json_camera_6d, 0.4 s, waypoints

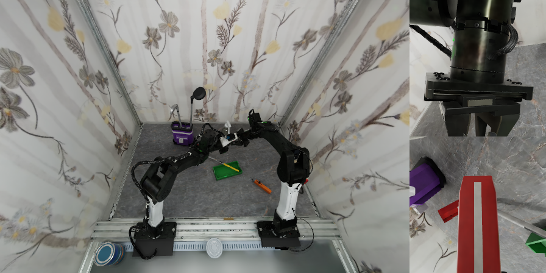R 167 31 926, -71 32 63, 49 87 11, 27. L 156 22 844, 87 -18 45, 32 92 -24, 15. Camera 897, 1 -63 -78
{"right": {"position": [0.167, 0.031, 0.926], "rotation": [0.517, -0.383, 0.766, 0.486, 0.868, 0.107], "gripper": 0.027}, "left": {"position": [0.156, 0.022, 0.844], "rotation": [0.370, -0.352, -0.860, 0.317, 0.918, -0.240], "gripper": 0.015}}

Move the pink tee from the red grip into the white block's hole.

{"right": {"position": [0.183, 0.039, 0.910], "rotation": [0.526, -0.427, 0.736, 0.525, 0.844, 0.115], "gripper": 0.000}, "left": {"position": [0.117, 0.012, 0.869], "rotation": [0.425, -0.401, -0.812, 0.379, 0.893, -0.243], "gripper": 0.000}}
